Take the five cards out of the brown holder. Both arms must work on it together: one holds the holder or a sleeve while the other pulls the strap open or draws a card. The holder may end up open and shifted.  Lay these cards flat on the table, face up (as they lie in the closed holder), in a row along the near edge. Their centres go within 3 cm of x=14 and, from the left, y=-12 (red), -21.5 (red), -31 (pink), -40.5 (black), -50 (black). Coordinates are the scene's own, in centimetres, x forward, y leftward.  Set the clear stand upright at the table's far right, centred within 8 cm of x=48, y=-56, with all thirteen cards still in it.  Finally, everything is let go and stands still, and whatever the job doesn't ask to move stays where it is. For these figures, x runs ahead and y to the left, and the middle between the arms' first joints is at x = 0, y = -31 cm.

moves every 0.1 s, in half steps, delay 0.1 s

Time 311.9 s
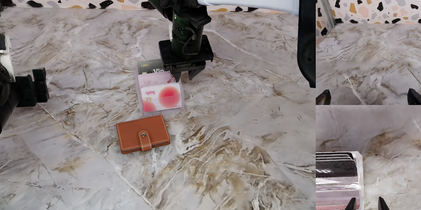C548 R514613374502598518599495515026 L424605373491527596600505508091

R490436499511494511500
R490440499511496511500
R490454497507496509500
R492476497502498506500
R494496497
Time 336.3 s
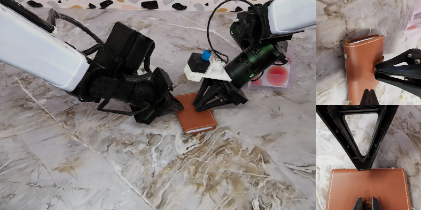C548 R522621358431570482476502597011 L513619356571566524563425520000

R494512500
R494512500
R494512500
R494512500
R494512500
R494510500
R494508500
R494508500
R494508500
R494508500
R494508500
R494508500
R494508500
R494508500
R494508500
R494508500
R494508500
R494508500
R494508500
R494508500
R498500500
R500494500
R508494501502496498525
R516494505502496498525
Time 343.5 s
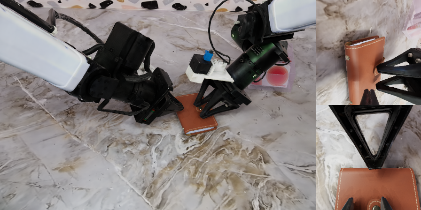C548 R523621356432570477474507596032 L513619356571566524563425520000

R504498526512500501500
R504504526512500501500
R502510526512500501500
R500514524512500501500
R500514524512500501500
R500514524512500501500
R500514524512500501500
R500512526512500501500
R500512524512500501500
R500512524512500501500
R500512524512500501500
R500514524512500501500
R500512524512500501500
R500512524512500501500
R500512524512500501500
R500514524512500501500
R500514524512500501500
R500512524512500501500
R500512524512500501500
R502498520512502501500
R503484516512502501500
R503470512512502501500
R505458508512502501500
R505460508510502501500
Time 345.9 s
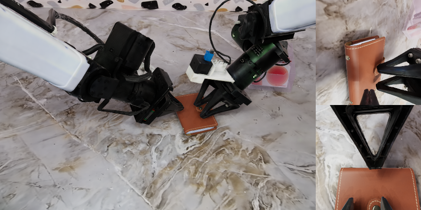C548 R523621356433570477474506596032 L513619356571566524563425520000

R501462510508502503500
R501464518509502507500
R504466524511500507500
R511468531511500507500
R511470537513500509500
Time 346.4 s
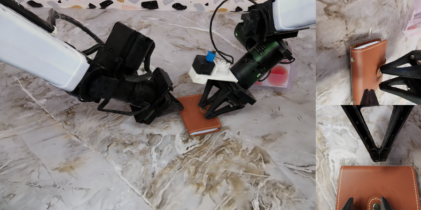C548 R526621355436573477475509596032 L513619356571566524563425520000

R501470536513500513500
R489470533515498515500
R484470531515498515500
R483468532515498515500
R483468532515498515500
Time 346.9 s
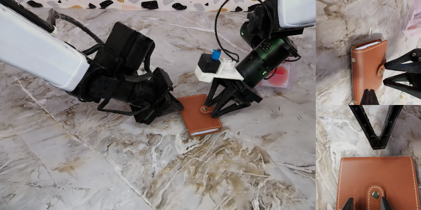C548 R529621356437574476476510596032 L513619356571566524563425520000

R483468532517498515500
R482470528515500515500
R482474520513500513500
R483476515509500513500
R485478511507500511500
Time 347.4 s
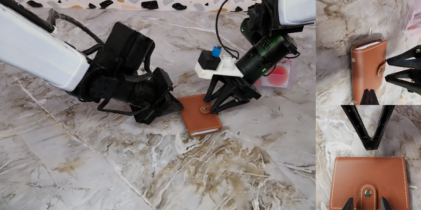C548 R528620358435573479475506597032 L513619356571566524563425520000

R489480507505500508500
R494486502
R498490500
R498492500
R500494500
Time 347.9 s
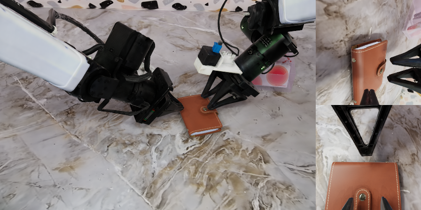C548 R527618359432571480475503597032 L513619356571566524563425520000

R500496500
hold
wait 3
R499510492
R497520486500502500500
R497526484
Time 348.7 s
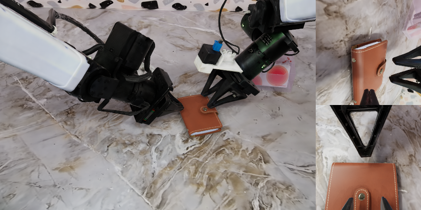C548 R527617360432571481475502597032 L513619356571566524563425520000

R497532484
R493530491
R489532493
R493528491
R495524490494502498500
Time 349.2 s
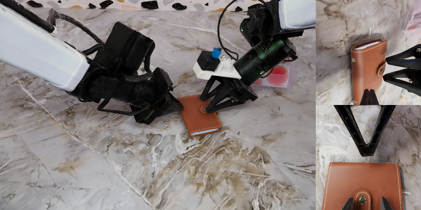C548 R526620359432571483475499597032 L513619356571566524563425520000

R499522488492502499490
R499522488492502499490
R499522486492502499494
R499522486492502499500
R499518488492502499500
